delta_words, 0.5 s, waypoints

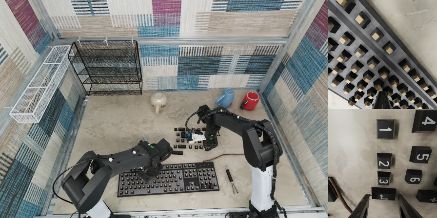R 209 880 462, 0 100 -8, 3 8 100, 41. L -71 870 298, -1 100 -3, 66 3 75, 0. Camera 899, -1 78 63, 100 2 0

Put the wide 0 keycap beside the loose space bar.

R left 5 up 50 near 33 ccw 1 close 15 L right 4 down 14 away 4 tipaway 1 tipright 1
